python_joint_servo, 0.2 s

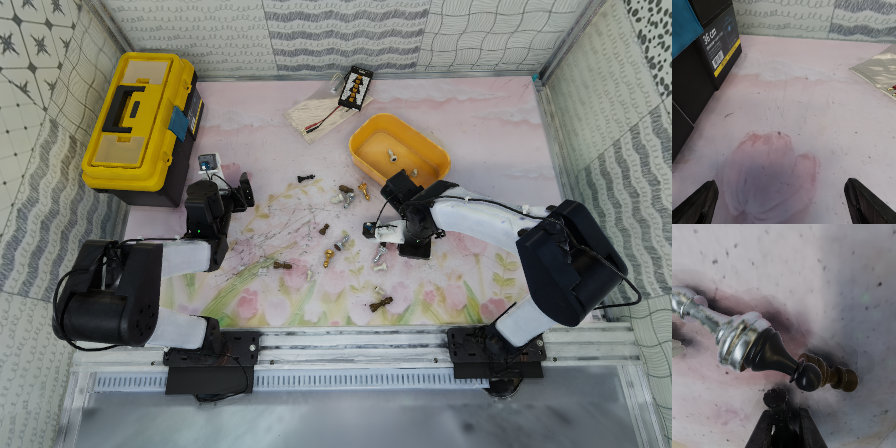R joints 36 98 54 -45 1 -44, 222 -141 13, -1 -1 -100, 99 -16 -1, 16. L joints -6 89 21 43 -11 -3, 378 293 76, 89 7 -44, 8 -100 0, 84. Camera -36 24 838, 36 1 -93, -1 -100 -2
right.servo_j([0.631, 1.717, 0.940, -0.793, 0.014, -0.772])
right.gripper.move(0.016)
left.servo_j([-0.109, 1.560, 0.358, 0.752, -0.185, -0.057])
left.gripper.move(0.084)

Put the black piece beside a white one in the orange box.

right.servo_j([0.620, 1.653, 1.093, -0.995, 0.015, -0.761])
right.gripper.move(0.000)
